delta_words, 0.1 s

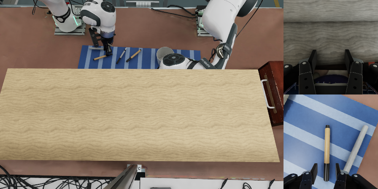R -244 981 641, -23 97 -9, -36 0 93, 40. L 92 739 61, -2 78 -62, -100 0 2, 52. Camera 1034, -1 95 32, 100 1 0

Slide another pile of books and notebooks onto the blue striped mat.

R right 0 tipaway 0 open 1 L right 3 up 4 away 4 tipnear 1 ccw 1 close 1
